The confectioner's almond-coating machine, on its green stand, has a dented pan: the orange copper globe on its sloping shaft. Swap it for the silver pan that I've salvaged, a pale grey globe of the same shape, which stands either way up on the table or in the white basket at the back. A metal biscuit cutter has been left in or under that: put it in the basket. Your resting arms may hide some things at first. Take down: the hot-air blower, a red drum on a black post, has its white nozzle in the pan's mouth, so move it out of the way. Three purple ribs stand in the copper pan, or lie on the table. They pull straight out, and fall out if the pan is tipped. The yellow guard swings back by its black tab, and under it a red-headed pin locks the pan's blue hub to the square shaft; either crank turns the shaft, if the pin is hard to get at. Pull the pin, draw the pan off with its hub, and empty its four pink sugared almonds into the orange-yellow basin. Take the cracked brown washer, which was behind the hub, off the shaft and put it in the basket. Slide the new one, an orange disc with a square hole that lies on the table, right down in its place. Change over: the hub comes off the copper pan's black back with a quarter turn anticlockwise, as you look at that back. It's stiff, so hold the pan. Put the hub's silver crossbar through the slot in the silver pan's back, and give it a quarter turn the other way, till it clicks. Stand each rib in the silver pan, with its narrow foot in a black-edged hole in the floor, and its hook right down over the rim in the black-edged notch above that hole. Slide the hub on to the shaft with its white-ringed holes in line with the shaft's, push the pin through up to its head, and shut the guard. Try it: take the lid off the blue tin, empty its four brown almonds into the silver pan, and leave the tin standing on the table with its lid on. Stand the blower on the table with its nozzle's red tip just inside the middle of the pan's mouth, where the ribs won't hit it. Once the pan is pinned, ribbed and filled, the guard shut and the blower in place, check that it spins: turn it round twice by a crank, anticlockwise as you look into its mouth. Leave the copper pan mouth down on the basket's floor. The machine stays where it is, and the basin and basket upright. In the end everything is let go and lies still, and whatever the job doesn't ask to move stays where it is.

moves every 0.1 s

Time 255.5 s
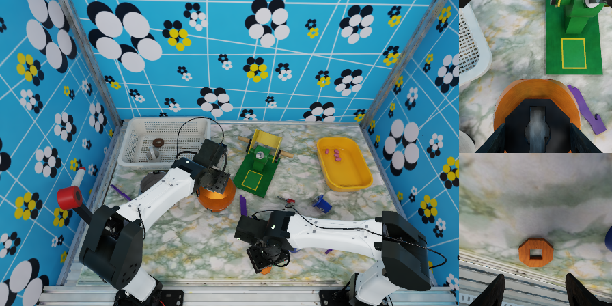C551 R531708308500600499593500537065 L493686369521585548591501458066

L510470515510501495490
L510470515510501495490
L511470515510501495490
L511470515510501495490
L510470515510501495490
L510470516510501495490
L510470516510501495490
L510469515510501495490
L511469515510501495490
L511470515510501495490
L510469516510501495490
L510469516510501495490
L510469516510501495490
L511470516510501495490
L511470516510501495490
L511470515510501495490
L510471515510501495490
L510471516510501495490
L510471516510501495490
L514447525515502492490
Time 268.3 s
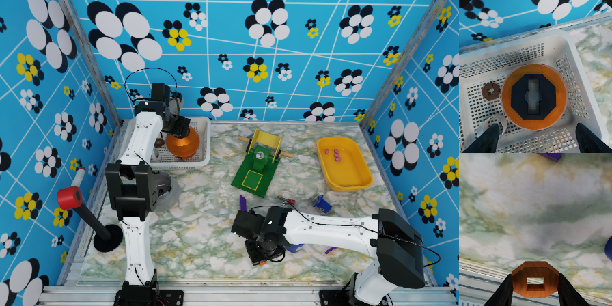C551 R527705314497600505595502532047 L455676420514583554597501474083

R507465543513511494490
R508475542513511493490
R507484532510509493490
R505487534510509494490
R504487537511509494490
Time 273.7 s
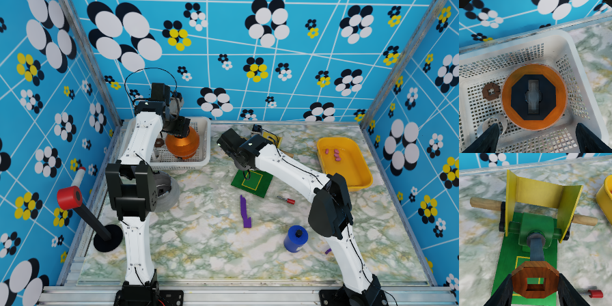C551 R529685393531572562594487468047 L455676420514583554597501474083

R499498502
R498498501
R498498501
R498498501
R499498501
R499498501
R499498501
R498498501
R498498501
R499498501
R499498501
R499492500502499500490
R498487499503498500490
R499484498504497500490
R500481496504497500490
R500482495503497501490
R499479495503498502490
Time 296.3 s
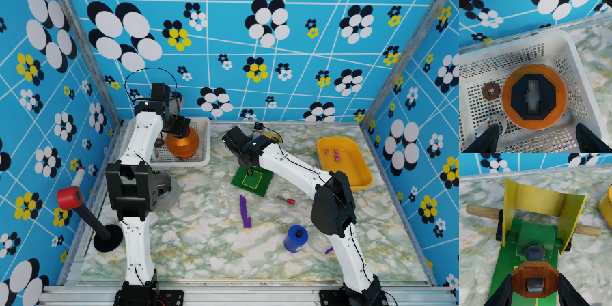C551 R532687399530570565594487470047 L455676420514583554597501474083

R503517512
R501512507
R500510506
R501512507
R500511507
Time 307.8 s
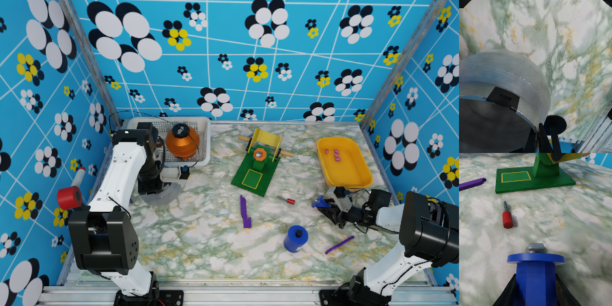C551 R588714360429545554561501579036 L447678352503600503520502402004

L526474497498488488496
L532482495494485485496
R498486499499500501490 L539483494492482482496
R496471498 L543482496492481480496
R496471498 L532486498494485485496
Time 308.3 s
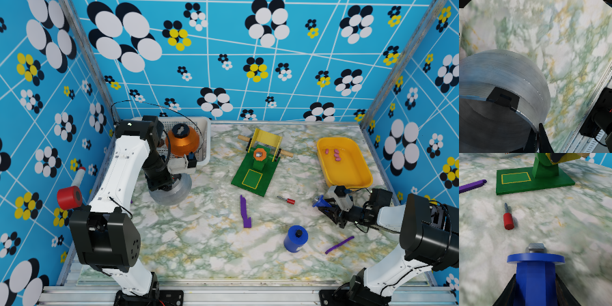C551 R588711360430546554562502579036 L458671350520598498536491407004

R491464495505497501490 L531486499494486485496
R485464490508495501490 L532486499493485484496
R484468488507494501490 L530487500495487486496
R480464487513492499490 L535484500494486483496
R477463486517490498490 L539481500492485481496
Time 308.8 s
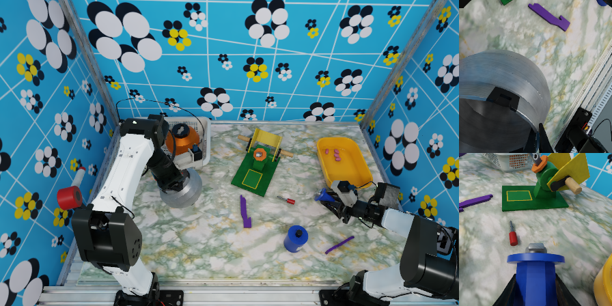C551 R586698359430543557559490580036 L467668349534594495549477416004

R473458484522488497490 L543476501490483479496
R472454484524486496490 L546474501489482477496
R479466488518489498490 L535479501492487482496
R479468488519489498490 L535477502491487481496
R478467486520489497490 L537473505491486480496
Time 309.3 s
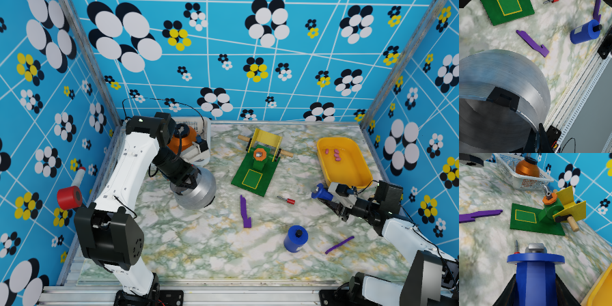C551 R578685355426534558549468581036 L479663348550586492559459430004

R481472487517490497490 L532476505494489482496
R482464489520490496490 L534473504493489481496
R482462491521490496490 L535471503491489480496
R484466492519491497490 L531472504493491482496
R481459491522490496490 L535467503492490479496
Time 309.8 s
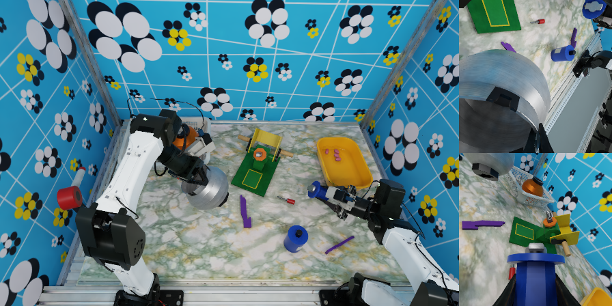C551 R572675352422527557539449577036 L487658348563577491562443445004

R479454490525490494490 L537463502490489477496
R472449489527489494490 L540462502487488475496
R470447489527490494490 L540460500486488474496
R479460494520494496490 L532465501490491478496
R484471499514498497490 L532461500489492477496
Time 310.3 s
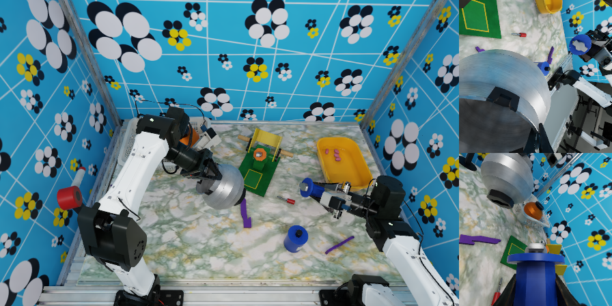C551 R562662347416519551526431567036 L497651349576564490558426466004

R486478502509500498490 L533456499488492476496
R485481502507501499490 L536450497486491474496
R488480503507502500490 L537446496486492473496
R494481504507503500490 L535442496486493472496
R498481504507502501490 L533439497486493472496
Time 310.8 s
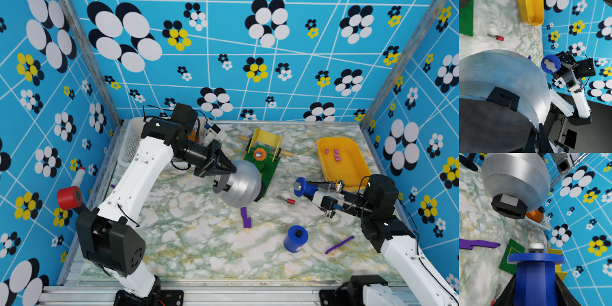C551 R557661347416520551524430567036 L508643349587548492548413492004

R500481503507502501490 L532438498486494473496
R500481502507501501490 L529438498487496474496
R500482502507501501490 L522444498492499478496
R499482501507501501490 L514453496499502482496
R499482501507501501490 L508462495504504486496
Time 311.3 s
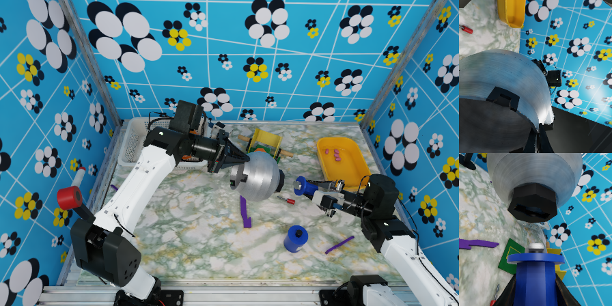C551 R557661348417520552525430567036 L516634351594533496533407516004

R499483501507500501490 L505468492506505488496
R499483500507500501490 L504471490508506489496
R499483500507500501490 L503477491507506491496
R499483500507500501490 L503481493506505493496
R499483500507500501490 L503483493505505494496
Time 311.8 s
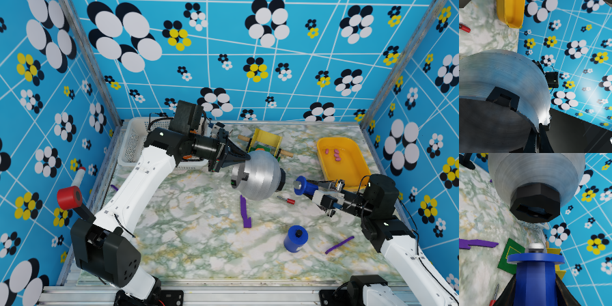C551 R557661348417520552525430567036 L516634352595532496532407518004

R499483500507500501490 L502485494505504495496
R499483500507500501490 L502487495504503495496
R499483500507500501490 L503489497505503496496
R499485500506500500490 L503490498505503496496
R499488500504500500490 L503492499506503497496
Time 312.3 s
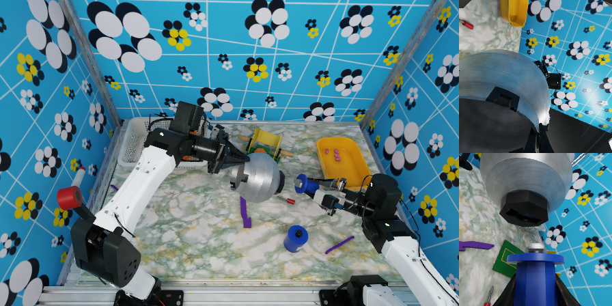C551 R557658348417517553525427563036 L516635351594533496533408522004

R499494500 L503493500506502497496
L503495501505502497496
L503493501506502496496
L504491500506503496496
L504489500506503495496
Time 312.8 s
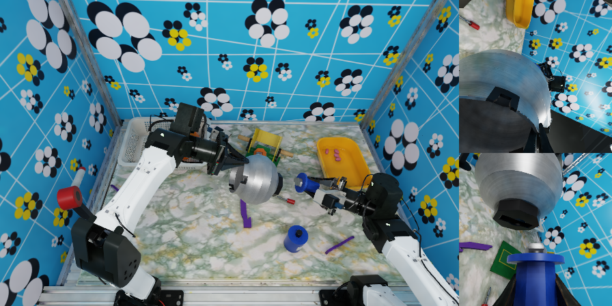C551 R557657348417516553525426562036 L515637352593535496535409524004

L504487500507503495496
R502502502 L504484501508503494496
R503504504499501499490 L504482503509503494496
R503505505 L505480503509503493496
R502505504 L504481503509503493496
R502504503 L504481503509503493496
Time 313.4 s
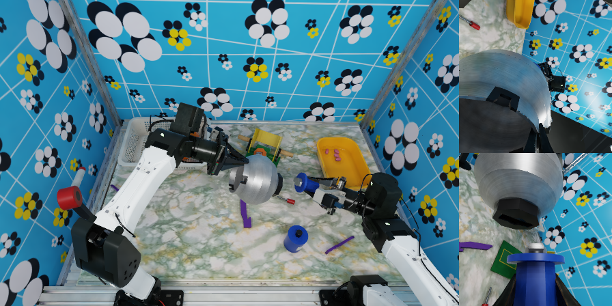C551 R557657348417517553525426563036 L515637352593536496535410524004

R502503502 L505481503509503493496
R502503502 L505481502509503493496
R502503502 L504481503509503494496
R502503502 L504481502509503494496
R502503502 L504481502509503494496
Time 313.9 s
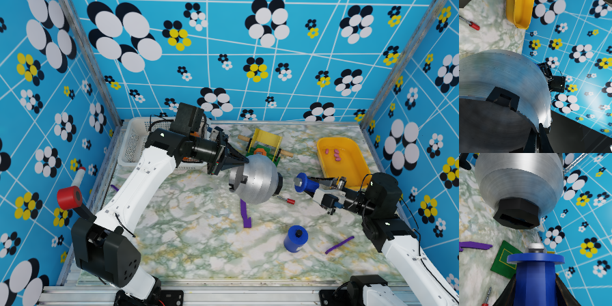C551 R557657348417517553525426563036 L515637352593536497535409524004

R501503502 L504481502509503494496
R501502501 L504481502509504494496
L504481502509504493496
L504481502508503494496
L504483502508503494496
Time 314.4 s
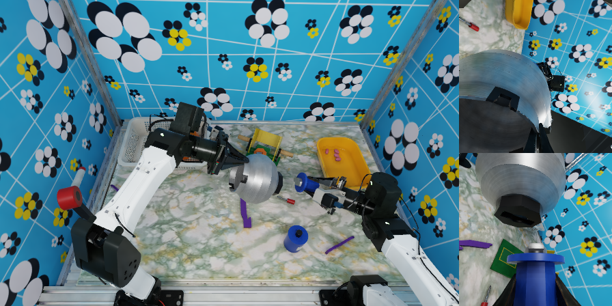C551 R558658349417517553525426563036 L515636352593535497535409523004

L504483502508503494496
L504483502508503494496
L504483502507503494496
L504483501507503494496
L504484501507503494496
L504485500506503495496
L503485500506503495496
